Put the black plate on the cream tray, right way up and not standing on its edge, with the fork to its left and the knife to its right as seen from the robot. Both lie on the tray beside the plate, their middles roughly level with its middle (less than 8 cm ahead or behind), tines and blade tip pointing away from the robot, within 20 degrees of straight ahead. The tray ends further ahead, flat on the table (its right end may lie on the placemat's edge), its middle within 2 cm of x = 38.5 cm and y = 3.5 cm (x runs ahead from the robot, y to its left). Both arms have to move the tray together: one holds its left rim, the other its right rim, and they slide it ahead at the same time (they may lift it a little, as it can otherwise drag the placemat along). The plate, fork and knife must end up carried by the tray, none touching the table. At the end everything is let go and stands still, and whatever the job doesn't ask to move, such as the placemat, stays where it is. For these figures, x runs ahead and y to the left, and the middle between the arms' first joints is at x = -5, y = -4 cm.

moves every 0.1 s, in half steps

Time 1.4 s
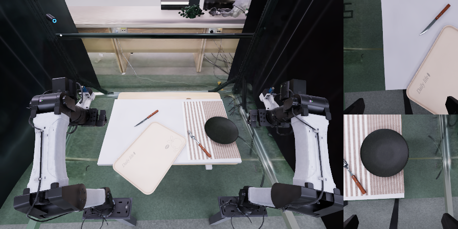C550 R601636352500589546600500500095 L424636349500589546600499501095

R490520502503492490460
R477538502507484480460
R465558503512476470460
R462554508520472462473
R468550517524470456483
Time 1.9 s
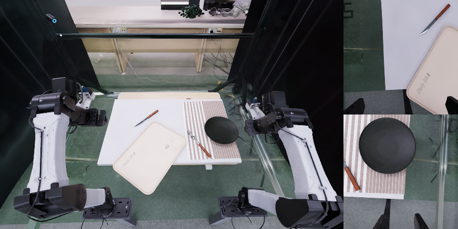C550 R593649350505589546598487515031 L424636349500589546600499501095

R473550524525472454500
R474550527525474454500
R472550528524474452500
R472548528526476451500
R472546528526476451500
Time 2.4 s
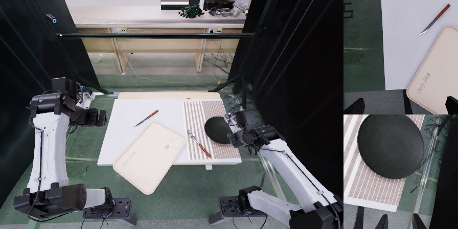C550 R585666351517582554584459535029 L424636349500589546600499501095

R474544527524478452500
R472542528524478452500
R472540526522480453500
R473542525518482454500
R475540523517484455500
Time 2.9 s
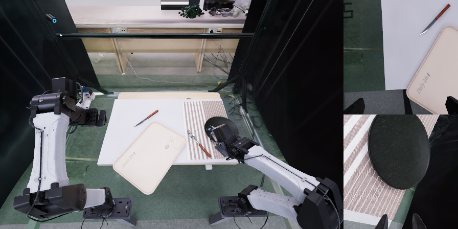C550 R577679353528572564560435547029 L424636349500589546600499501095

R475538523517486457500
R484520519515492468500
R486516518514494471500
R486512518516494474500
R484520513511492472500
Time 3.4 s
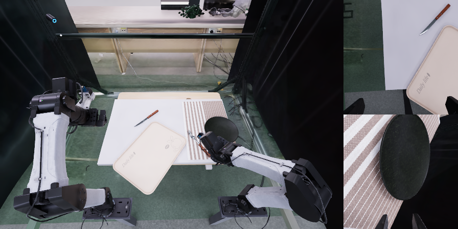C550 R572687355535563569542423548029 L424636349500589546600499501095

R492516507508494477500
R494508507508496482500
R494504507509496484500
R493508505506496483500
R497510503504498483500
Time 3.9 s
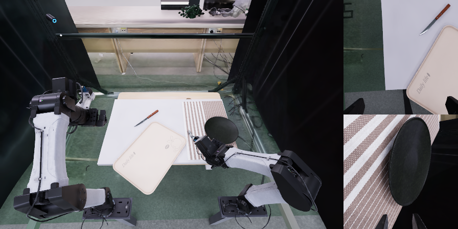C550 R570691356538558572532419549029 L424636349500589546600499501095

R496510501504498483500
R496510501504498483500
R496510501504496483500
R502504499504498488500
R504498500505500490500
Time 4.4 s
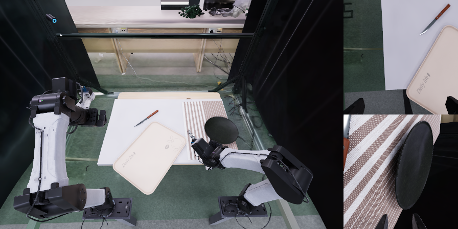C550 R568694357539556573527417549029 L424636349500589546600499501095

R504494500503500492500
R504496500503500492500
R506496498502500493500
R506496498502502493500
R506498498502502493500
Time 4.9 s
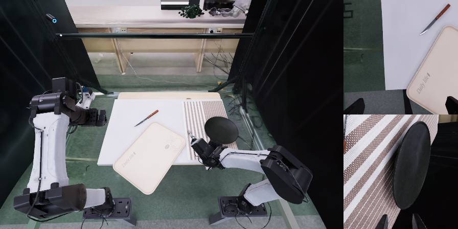C550 R568693357540554574525416548029 L424636349500589546600499501095

R506500498
R504500499
hold
hold
hold
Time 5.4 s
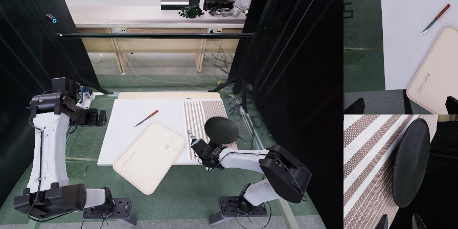C550 R569693357542553574523415548029 L424636349500589546600499501095

hold
hold
R502516510
R505532519
R511540528
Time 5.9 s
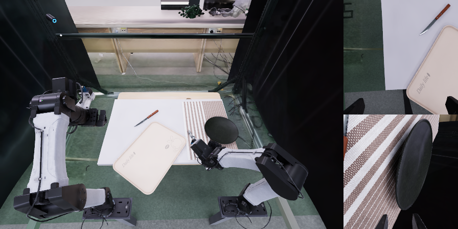C550 R569696357543553573523415548029 L424636349500589546600499501095

R513540533
R509528539502496506500
R503522542503494507500
R504516543503494507500
R504512543500492506500
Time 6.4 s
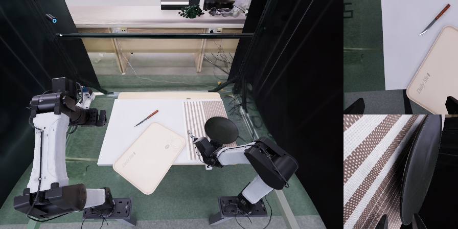C550 R574701363545552573523415547029 L424636349500589546600499501095

R506510543500492506500
R505510541500492506500
R499508530500492506500
R493506520500492504500
R488502513502492506500
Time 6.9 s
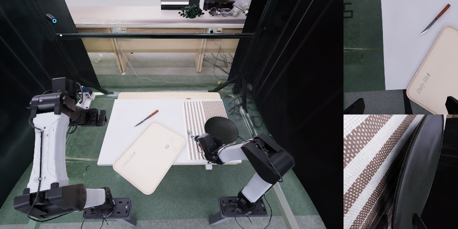C550 R576703368544553573523415547029 L424636349500589546600499501095

R489502511500494506500
R492502507500494504500
R494502507500494504500
R496502506500496504471
R497502503501498502471
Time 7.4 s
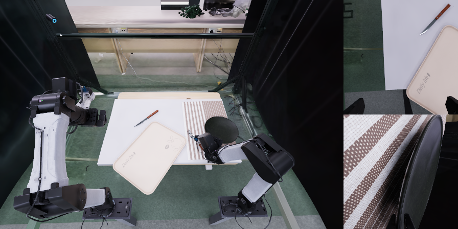C550 R575702369542552574524415547009 L424636349500589546600499501095

R498500501501500502490
R500508494494498500494
R499512492491498499494
R499514492492498501495
R499498492497498497495
R497484493502498495495
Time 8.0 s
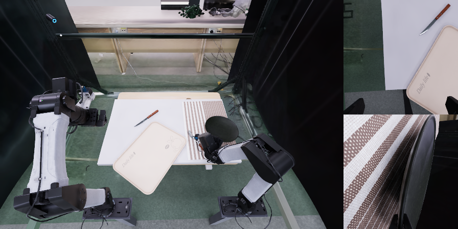C550 R575701370542550576524414544006 L424636349500589546600499501095

R496462491510498492495
R501444491515500490495
R499438487518498486495
R501432491522500485496
R502434499523504489496
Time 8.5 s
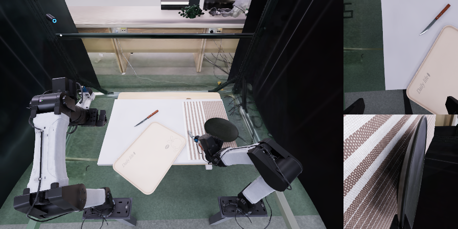C550 R574698367540549578517413546004 L424636349500589546600499501095

R506436509527508492496
R508438514528512495496
R510440513529514497496
R508440514530514499496
R508440514530514499496
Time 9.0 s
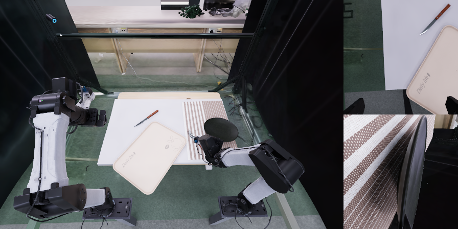C550 R574696367540547579514412545004 L424636349500589546600499501095

R508444514528514500496
R510452513523512499496
R511464511517510500496
R507476508513508499496
R504486505506506500496
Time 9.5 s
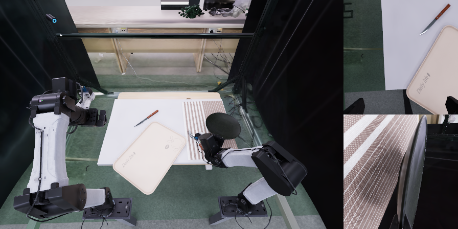C550 R575690368544539581516408535004 L424636349500589546600499501095

R503494503
hold
hold
R497500503
hold
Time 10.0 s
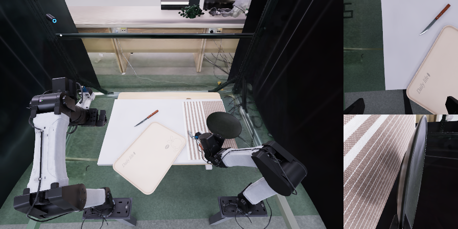C550 R575689369545537581516407534004 L424636349500589546600499501095

hold
R501506497
R501506497
R499504498
hold
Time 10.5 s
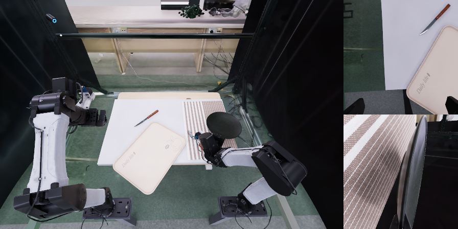C550 R575689369545538581516407534004 L424636349500589546600499501095

hold
hold
hold
R476502492500488500496 L510514515498506501460
R455500483500476500496 L521528531496510501460
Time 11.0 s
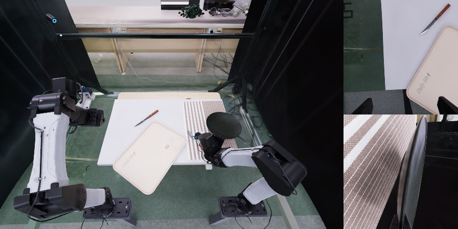C550 R574689368544538582516408535004 L425637349501589545600499500066

R430500474500462500496 L531544550494516502461
R420502465500454500496 L536554565495518504481
R414504463500450500496 L535554572498520505490
R413504464500450500496 L536552574500520504500
R411502464500448500496 L535548577500520506500
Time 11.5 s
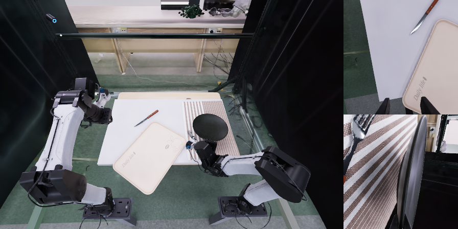C550 R558690362520538590505408538004 L433647359506592539599499486037

R408498463500448500496 L536550576500520506500
R408498463501448502496 L536552576500522506500
R405498462501446502496 L537554573500522504500
R407500461501446502496 L537554573501524504500
R407498459503446501496 L540552574501524504500
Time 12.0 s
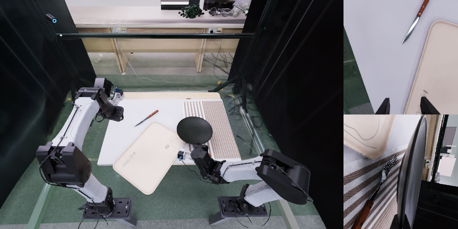C550 R540689356491539592493408539004 L440659372510593534596500473037

R404498458503444501496 L541548576503524503500
R401500457501444502496 L543544577503526503500
R401504455501442502496 L545540581505526502500
R400506453500442500496 L547538580506526500500
R396500455501442502496 L550540577506528500500
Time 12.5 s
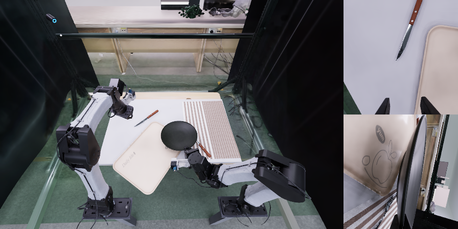C550 R524691348465541584481409536004 L447671384512595530592501460037

R392492454502440506496 L549542575504528499500
R385484455503440507496 L551542575504528499500
R381480454504438509496 L551544575504528499500
R385482455504442509496 L552546572503528497500
R394488456504444509496 L552548572503528497500
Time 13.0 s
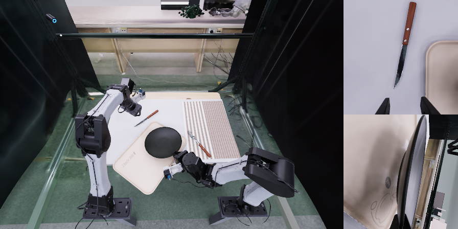C550 R507692342442543569470410531004 L455681398516595527584501446037

R408492457503450507496 L549546565501526497500
R428500464503458507496 L545542555501524497500
R443502471500468506496 L541536544501522497500
R454504477500474506496 L535532534499520496500
R462496480501480508496 L527524519497516497500
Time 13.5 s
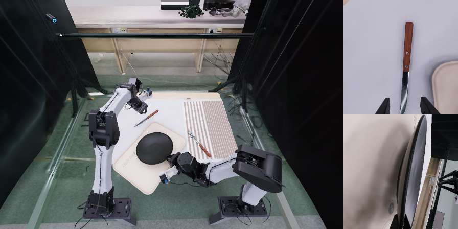C550 R500696338433546558463411528004 L462688409520594527577502437037

R468500485503482507496 L523522515495514498500
R473502485503484507496 L523522508495512498500
R473504487503486507496 L523522510495512498500
R476500488501486508496 L521522505495510498500
R478504487500486506496 L517520500495508498500
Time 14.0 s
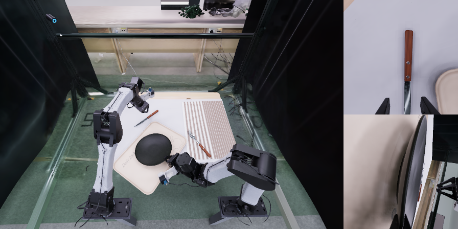C550 R498698338432546557463411528004 L464690412522594526575501433037

R480510487500488506496 L513516495495506498500
R482514486500488504496 L511512496495504498500
R483518485499488503496 L511512496495504498500
R487516484498488501496 L511512496495504498500
R489514483498488501496 L509512496
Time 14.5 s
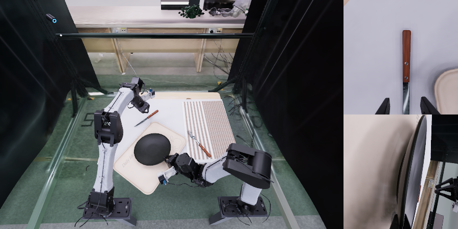C550 R497699339431544557465410527004 L464690412522594525574500433037

R491514482497488499496 L507508497
R491514482497488499496 L504502499
R491514482497488499530
R491514482497488499530
R492512484497488499521
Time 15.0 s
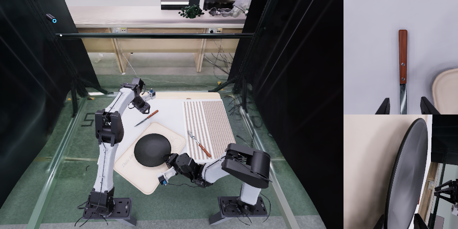C550 R496700338430545556464411527033 L465692411523595523573499432037

R495508487499492498500
R496504491
R500504494
R501506497
R504506500
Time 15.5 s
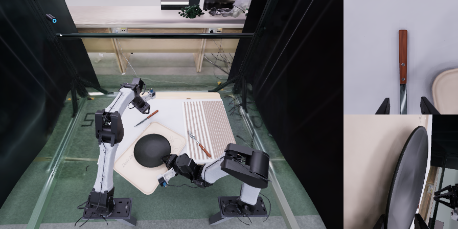C550 R495700336428545553463411525033 L465692411523595523573499432037

R504504500
R504502500
R504504500
R504504500
R504504500
R504504500
R504504500
R504504500
R503502501
R504504500
R503504501
R502504499
R517498489 L504520505
R532494479 L508542510
R544480470497500499500 L511564513
R543454468498500501500 L514584509
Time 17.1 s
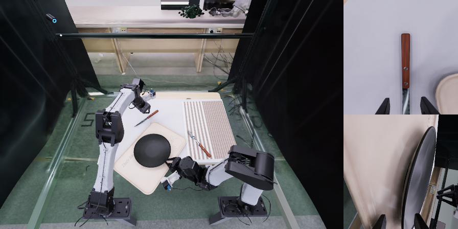C550 R501700333429547552461412526033 L466694413524594525573500431037

R544438476488504498500 L515588505496502501500
R551440482477508490500 L514580503
R560462494463516487500 L510560505
R566488504451522485500 L507548506
R566510515444528488500 L506544504
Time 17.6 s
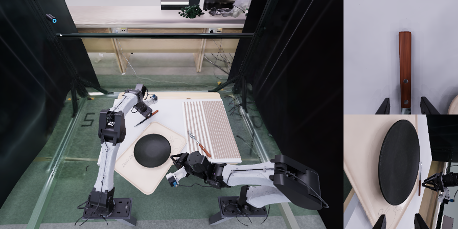C550 R509687332432552552464415539033 L467704414524594524572500431037

R566518515442528490500 L504548500
R561514513443530497500 L504544494
R556504512444530500500 L503538492
R550494513448532503500 L503532492
R550490513448534505500 L503528492
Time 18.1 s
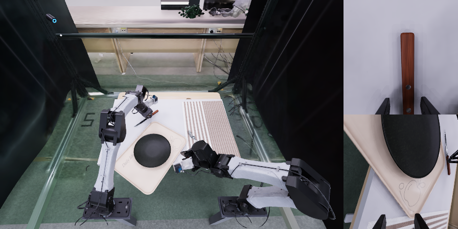C550 R522690338445569547474433569033 L468706415524594525572500431037

R549490511451536506500 L503528492
R552490512451536506500 L501526491
R552490512453538506500 L500512496
R550486513453538506500 L498504494
R549488511455540505500 L498504494496498501464
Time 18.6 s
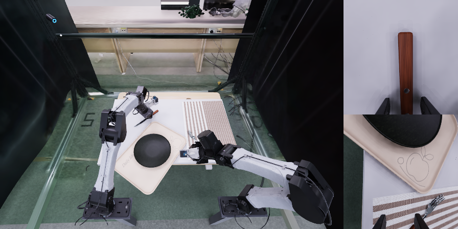C550 R532689343454579541497452588033 L468708415524594525572500430026

R549492509454540503500 L498504494496498501464
R550496508453542501500 L499504492496498501485
R552498507455542501500 L499504492496498501489
R553496509458544502500 L499504492496498501489
R552494507460546501500 L499504492496500501489
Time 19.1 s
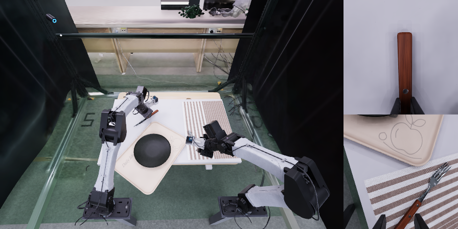C550 R543689349465587535523472593033 L468708415524594525572500431013

R552492507460546501500 L499504492
R552490507461548498500 L499504492
R552492507463548498500 L499482492
R552492507464548497500 L499460492
R552494505466548496500 L499436492
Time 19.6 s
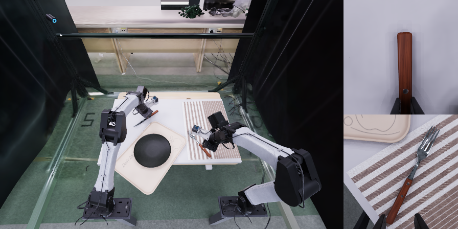C550 R552688354476593526550489586033 L468707413523595523572499431013

R549492504470544495500 L499420498
R540492499474536495500 L498420507
R540492499478536494500 L498436505
R541492501478534494500 L497456503
R540490504481534495500 L496468501
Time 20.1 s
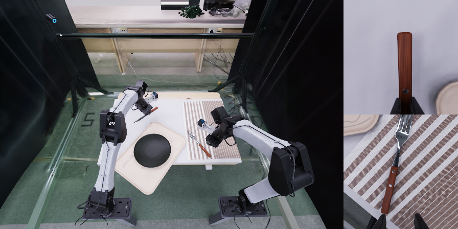C550 R559688357483597520568497573033 L468698413523595522572499431013

R530490499485526495500 L498472505
R526490496487522494500 L497474510
R524490495487520494500 L499474513506500498490
R525490499487520494500 L500474515507500497490
R526490501487520494500 L500474515507500497490
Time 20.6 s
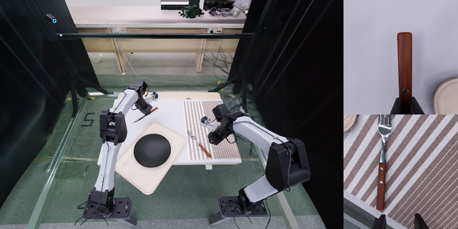C550 R563688358488598517576498565033 L468697412522595520572498431013

R525490499488520496500 L499476513507500497490
R523490498490518495500 L499476513507500497490
R519490493490514497500 L498482512506500498490
R514490492492508497500 L498488507
R510490492493506498500 L501492504
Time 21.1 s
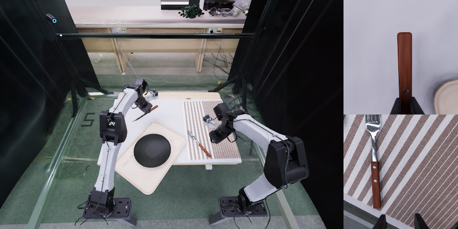C550 R565688359490598515580499560033 L468694414523595523572500431013

R508490493493504498500
R508490493495504498500
R508490493495504498500
R508492493496504500500
R507494495
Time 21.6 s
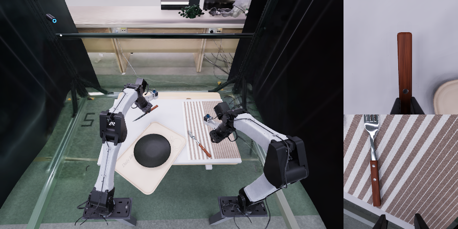C550 R566687359491599514581499558033 L469694414523595523572499431013

R503496497
hold
hold
hold
hold
L512500487500512500490
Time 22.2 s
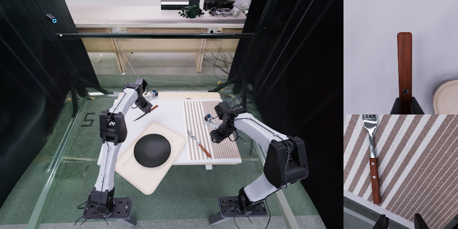C550 R566687359491599513582500558033 L469694414523594523572499430013

L524500473500526500490
L535500458500540500490
L547492449502550499490
L557474448507558497490
L562456450511562496490
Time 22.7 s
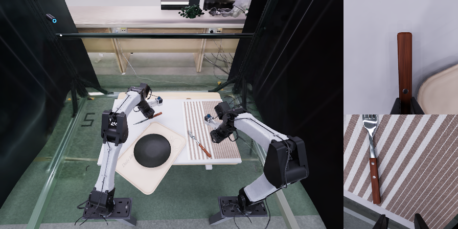C550 R566687359491599513582500558033 L474700406527595512554495416013

L559450449511562496490
L556456446509562496490
L551466439506562498490
L549472433504562499490
L550472431503562497490
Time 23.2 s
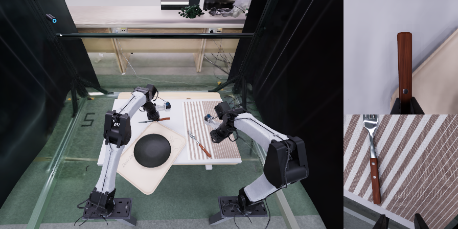C550 R566687359491599513582500558033 L485697398532595504520498402013

L550470431503562497490
L550466431503562497490
L548466432503562497490
L548464432503562497490
L548464436502560495490
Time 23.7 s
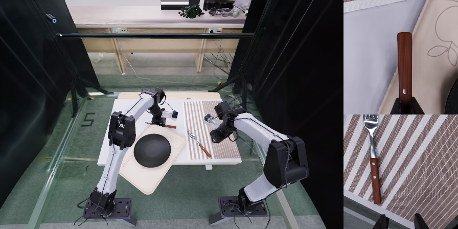C550 R566687359491599513582500558033 L495697388532595493483498402013

L548468436502560495490
L548482436500560496490
L539510440497552499490
L529528448496542500490
L515536462494530500490
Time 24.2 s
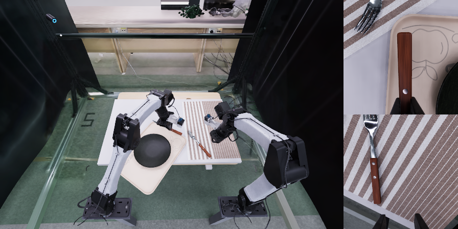C550 R566687359491599513582500558033 L504695380530594487453503412013

L503548471492520501490
L498550479492512501490
L499548481492508501490
L500540483494506500490
L500536485494504500490
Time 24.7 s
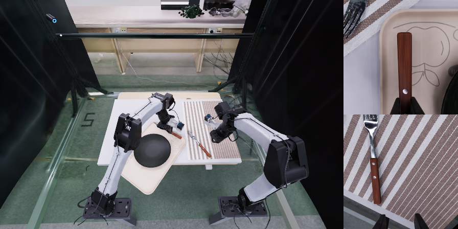C550 R566687359491599513582500558033 L504701379529594484448502415013

L500534483494502500490
L500532485494502500490
L500534483494502500490
L500528485494502500490
L500524483494502500490
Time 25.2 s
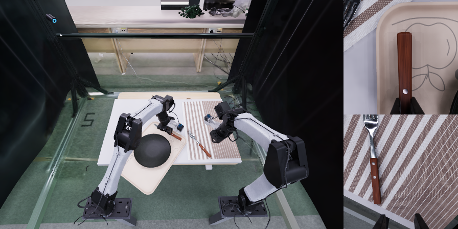C550 R566687359491599513582500558034 L504704379529594485448502415013

L500518483494502500490
L499516481492502501490
L499514481492502501490
L499514481492502501490
L499514481493502503490
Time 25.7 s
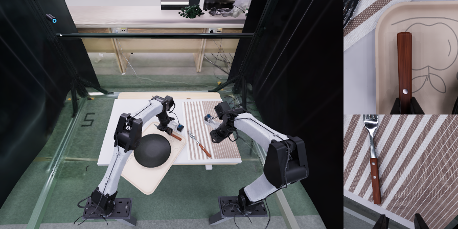C550 R566687359491599513582500558034 L504705378529594484448502415013

L499510486494502502514
L500506489496502501515
L499502492498502501513
L496502495
hold
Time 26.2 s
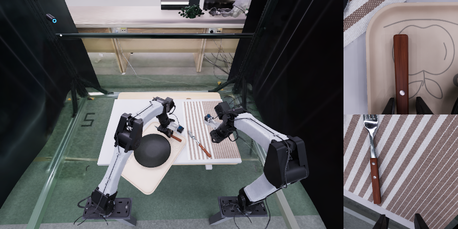C550 R566687359491599513582500558034 L504706377529594482447500415026

hold
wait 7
L497480503
L495460504
L485434506501494502500
L476412510501486504500
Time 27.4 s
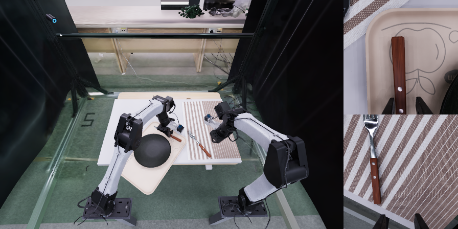C550 R566687359491599513582500558034 L504703376528594480447498415026

L470408505501484504500
R491504499 L451418500501470508500
R482506498 L434428496503456512500
R459516499 L424442491504446516500
R435524498 L423454496507442517500
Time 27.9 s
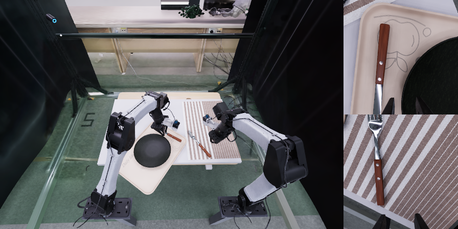C550 R563688358491599512581501558034 L494693371525595480464490407026

R423530500 L429464504510440515506
R425528506 L432468507510438515506
R455516511506508498500 L430468508512438515500
R478504515506508498500 L431466510514438514500
R497498514506508498500 L430466508513438512500
